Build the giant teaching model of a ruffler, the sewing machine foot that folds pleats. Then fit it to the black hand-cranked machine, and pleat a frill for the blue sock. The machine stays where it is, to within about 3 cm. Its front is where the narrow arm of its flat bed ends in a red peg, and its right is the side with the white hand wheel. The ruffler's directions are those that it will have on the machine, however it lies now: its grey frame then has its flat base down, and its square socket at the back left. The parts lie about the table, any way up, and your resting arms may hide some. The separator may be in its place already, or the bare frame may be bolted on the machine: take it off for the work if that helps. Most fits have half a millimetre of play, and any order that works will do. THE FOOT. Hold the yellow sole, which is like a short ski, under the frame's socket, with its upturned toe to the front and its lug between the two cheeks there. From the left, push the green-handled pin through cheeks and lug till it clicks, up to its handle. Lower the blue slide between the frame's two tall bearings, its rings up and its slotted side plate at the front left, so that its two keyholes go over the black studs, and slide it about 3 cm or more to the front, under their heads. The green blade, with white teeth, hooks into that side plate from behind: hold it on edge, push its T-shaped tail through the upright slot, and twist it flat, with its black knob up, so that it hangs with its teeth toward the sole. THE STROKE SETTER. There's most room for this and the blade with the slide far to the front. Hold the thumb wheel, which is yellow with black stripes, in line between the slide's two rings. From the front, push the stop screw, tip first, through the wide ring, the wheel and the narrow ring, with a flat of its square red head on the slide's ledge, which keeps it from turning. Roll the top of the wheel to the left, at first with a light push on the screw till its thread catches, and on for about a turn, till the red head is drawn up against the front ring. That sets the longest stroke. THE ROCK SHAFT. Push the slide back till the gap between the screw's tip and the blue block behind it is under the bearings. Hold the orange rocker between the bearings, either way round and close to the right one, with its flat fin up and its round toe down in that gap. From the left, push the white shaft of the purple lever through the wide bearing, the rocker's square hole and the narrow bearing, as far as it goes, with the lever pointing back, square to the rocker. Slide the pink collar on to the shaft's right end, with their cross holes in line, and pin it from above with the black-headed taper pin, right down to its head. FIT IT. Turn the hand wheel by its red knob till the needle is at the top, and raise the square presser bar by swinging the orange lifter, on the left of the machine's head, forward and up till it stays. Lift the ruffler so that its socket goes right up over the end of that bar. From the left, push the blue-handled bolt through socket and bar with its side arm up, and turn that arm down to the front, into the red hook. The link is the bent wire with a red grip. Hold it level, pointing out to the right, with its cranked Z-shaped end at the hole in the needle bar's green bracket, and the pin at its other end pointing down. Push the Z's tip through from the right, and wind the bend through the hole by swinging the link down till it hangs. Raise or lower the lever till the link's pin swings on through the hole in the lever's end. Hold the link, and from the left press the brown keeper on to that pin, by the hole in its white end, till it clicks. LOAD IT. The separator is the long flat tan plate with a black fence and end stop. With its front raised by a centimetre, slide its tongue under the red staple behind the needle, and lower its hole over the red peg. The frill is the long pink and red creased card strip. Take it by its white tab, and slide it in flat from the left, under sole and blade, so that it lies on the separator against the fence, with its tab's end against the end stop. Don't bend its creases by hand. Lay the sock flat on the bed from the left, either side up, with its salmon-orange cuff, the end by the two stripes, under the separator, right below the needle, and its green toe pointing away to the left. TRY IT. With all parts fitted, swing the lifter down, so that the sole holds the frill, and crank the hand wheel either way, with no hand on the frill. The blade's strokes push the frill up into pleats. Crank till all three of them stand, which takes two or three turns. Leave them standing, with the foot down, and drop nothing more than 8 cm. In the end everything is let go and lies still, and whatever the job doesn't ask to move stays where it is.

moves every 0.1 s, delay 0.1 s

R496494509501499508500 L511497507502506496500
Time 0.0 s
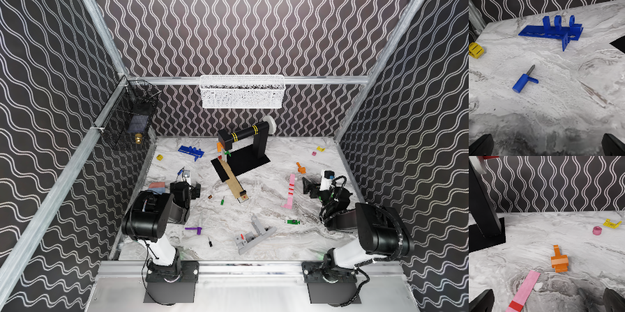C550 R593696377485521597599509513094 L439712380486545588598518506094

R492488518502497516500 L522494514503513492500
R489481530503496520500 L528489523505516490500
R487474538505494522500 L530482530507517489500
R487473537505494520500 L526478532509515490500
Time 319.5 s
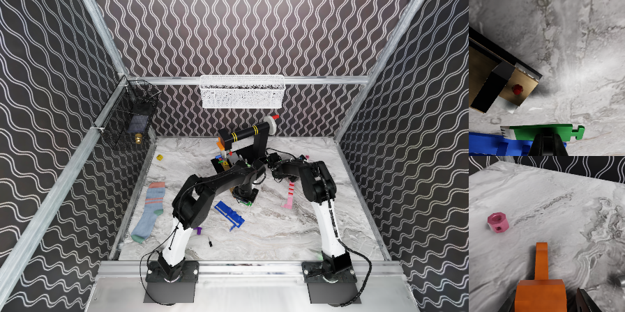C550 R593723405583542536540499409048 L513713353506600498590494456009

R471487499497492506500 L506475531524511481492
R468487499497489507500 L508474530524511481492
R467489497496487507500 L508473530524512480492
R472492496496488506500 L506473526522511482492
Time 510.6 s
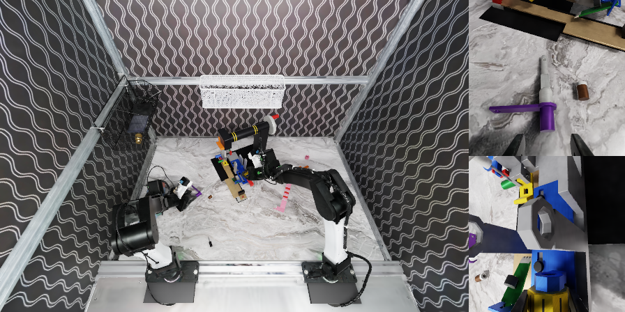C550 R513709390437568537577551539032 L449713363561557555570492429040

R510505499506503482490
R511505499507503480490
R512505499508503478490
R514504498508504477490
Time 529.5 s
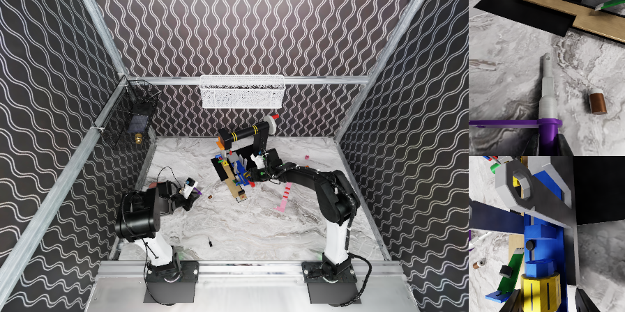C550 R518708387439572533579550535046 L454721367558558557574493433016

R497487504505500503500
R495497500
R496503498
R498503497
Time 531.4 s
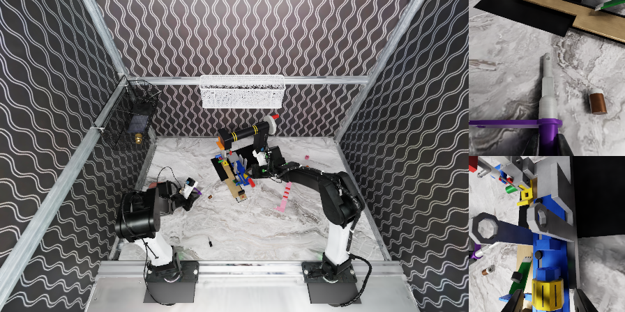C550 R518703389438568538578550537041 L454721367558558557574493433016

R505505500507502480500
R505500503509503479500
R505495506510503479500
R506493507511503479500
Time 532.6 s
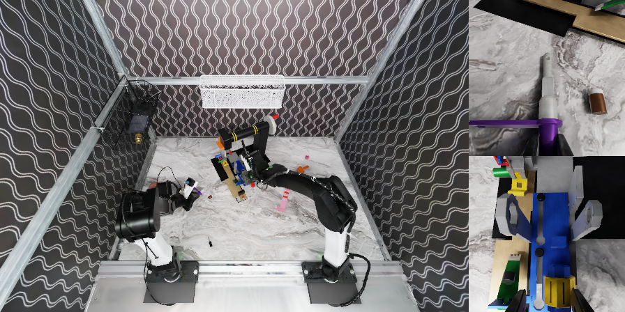C550 R513703386468578554590506544039 L454721367558558557574493433016

R508514510501502496500
R509516510501502497500
R509518508501502497500
R510519507501503497500
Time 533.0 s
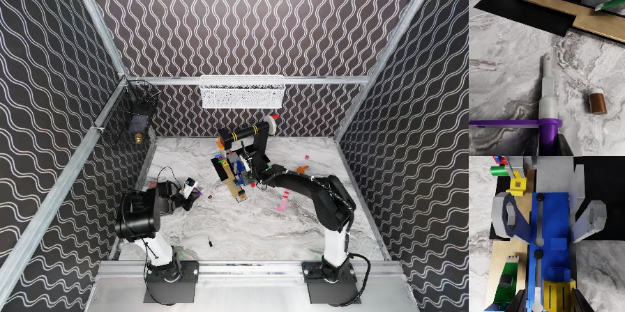C550 R513704387469578554589505545039 L454721367558558557574493433016

R509520507500503497500
R506520505500502496500
R504520503499502496500
R503518501499502496500
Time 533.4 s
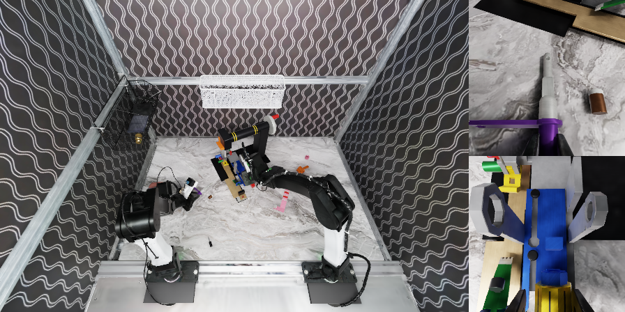C550 R514707388469578555590504544039 L454721367558558557574493433016

R503516500499503496500
R500513499499503497500
R498511498500502497500
R497509497499502497500
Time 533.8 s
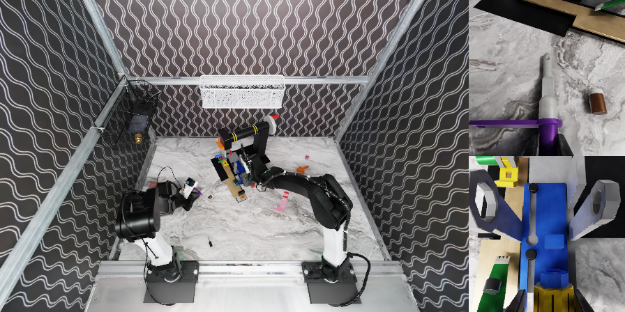C550 R514709387470578555590504544039 L454721367558558557574493433016

R496508496498501497500
R498505497498501497500
R499501498498501498500
R499498500
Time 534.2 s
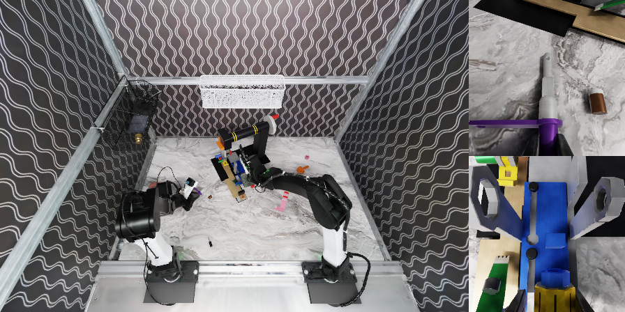C550 R514709387472578556590502543039 L454721367558558557574493433016

R500496502499500499500
R503496504
R505497505
R507497506
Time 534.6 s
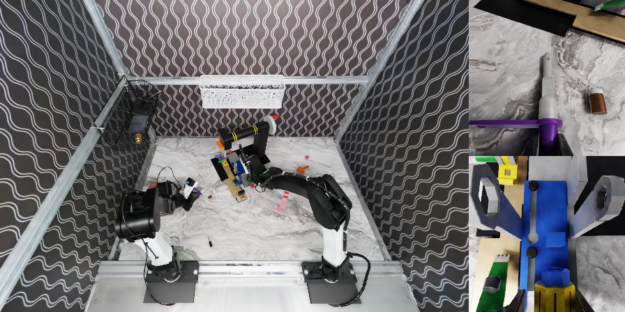C550 R514709387473579555590501543039 L454721367558558557574493433016

R508498507
R508499507501501500500
R508501508
R505504506
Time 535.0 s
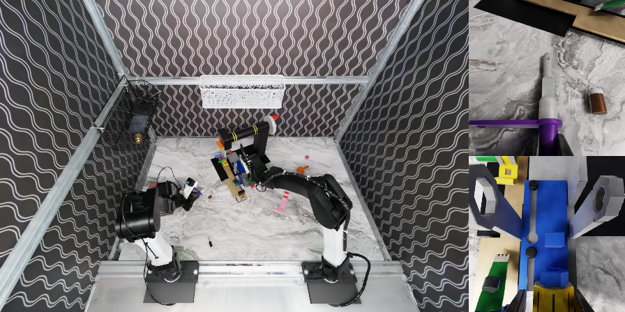C550 R514709387471579554590503543039 L454721367558558557574493433016

R504507504
R503508502500501498500
R502509500
R499508500
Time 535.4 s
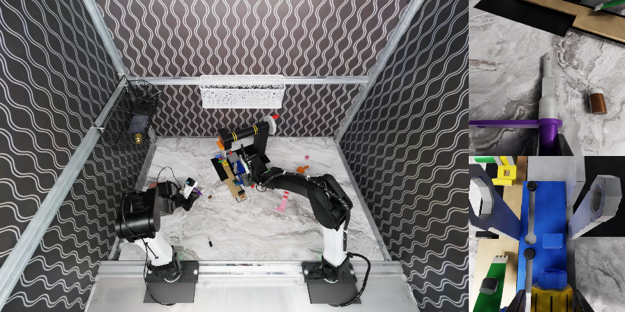C550 R514709387471578555590503543039 L454721367558558557574493433016

R498508499
R497507498
R497506497499501497500
R497504498498501498500
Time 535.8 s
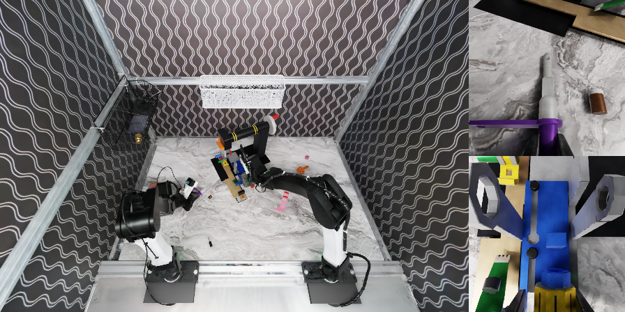C550 R514709387471578555590503543039 L454721367558558557574493433016

R497501498498501498500
R500498498498501498500
R502494499498501498500
R503489499498501498500
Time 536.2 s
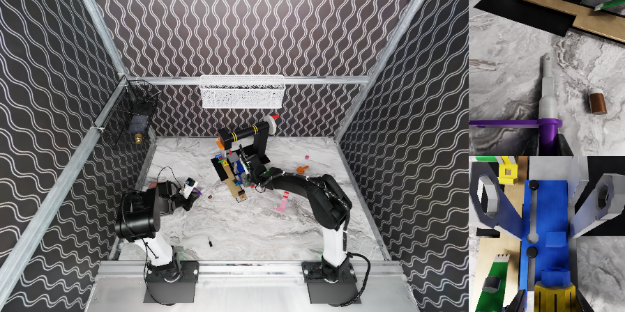C550 R514709387472579555590502543039 L454721367558558557574493433016

R504484500
R502479503
R502476506502501501500
R501477506502501501500
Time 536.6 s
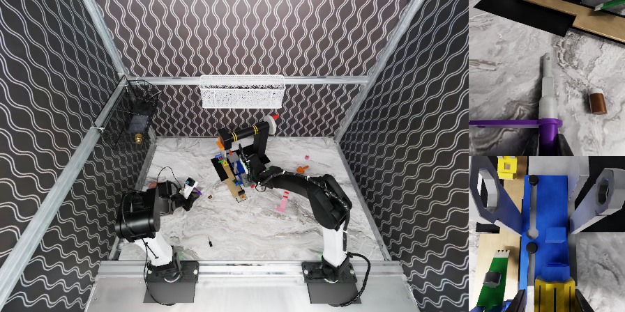C550 R514709386474581553590501543039 L454721367558558557574493433016

R501480506503501501500
R501480506503501502500
R501480506503501502500
R501480506503502502500
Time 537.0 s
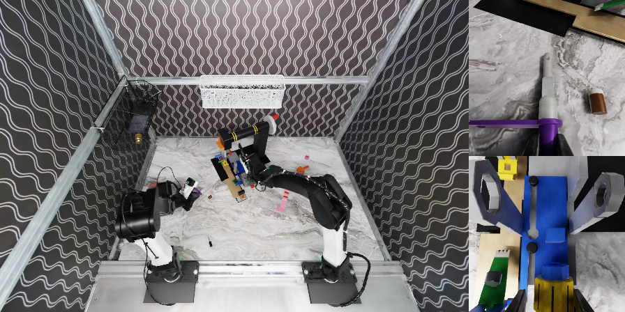C550 R514708386474581552590501543039 L454721367558558557574493433016

R501480506503501502500
R501481506503501502500
R500486505503501501500
R501495502
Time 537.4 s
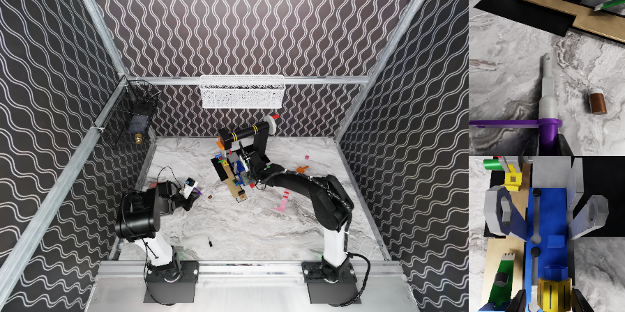C550 R513703387472579554590502543039 L454721367558558557574493433016

R503504500
R504507499
R503506499
R503506499
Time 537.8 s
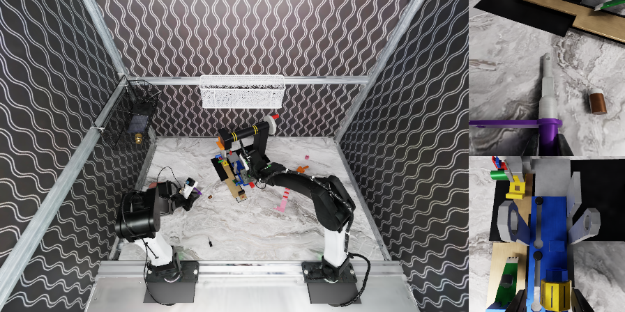C550 R513702387471578555590503543039 L454721367558558557574493433016

R502505500
R502505499
R501505499
R501505499
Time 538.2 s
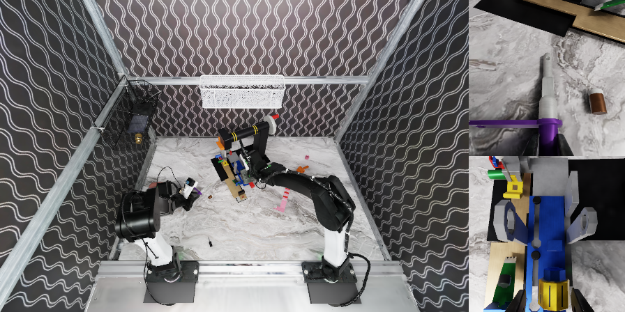C550 R514702387472579555590502543039 L454721367558558557574493433016

R501505499
R496504498496498506500 L501499495497500499490
R491503496494497512500 L502497489493500498490
R492503497491496517500 L504486490494502499490
R495501498490497520500 L506475493496505499490
R496497501490497522500 L509468501501509500490
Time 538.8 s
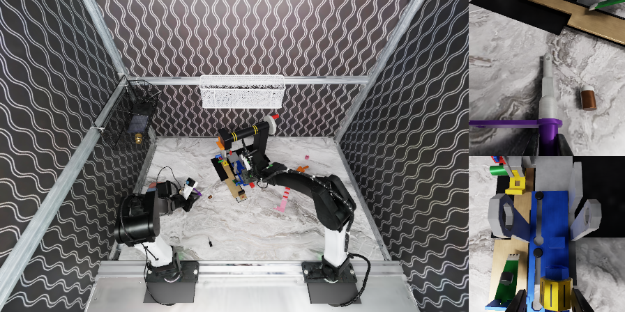C550 R514704387466580550590510543039 L454719365558560555574489433016

R495494501491497524500 L512466506505513501490
R493491500492497525500 L517473505505517501490
R492489499492496525500 L520478503505519500490
R495489501494497519500 L522481503505519500490
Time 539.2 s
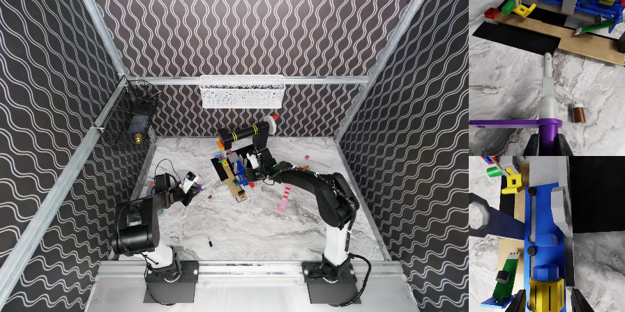C550 R516706388453578542587530540039 L456709368563558552567495426016

R499490504497499514500 L522483502504519499490
R498491502499499509500 L523486501503520498490
R496493500500498507500 L522486501503520498490
R492493499501498506500 L518488503503515498490
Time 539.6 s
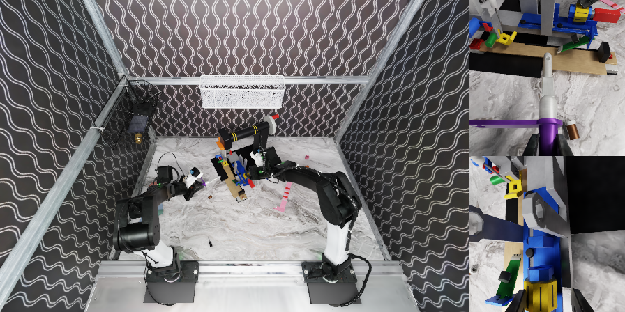C550 R518705389446575539584541537039 L462703370570555544553500415016

R490494500502498506500 L514489505503511498490
R491494500502498505500 L509493502501507498490
R491498499502498505500 L506497501500505498490
R491502499501498504500 L505499499499504498490
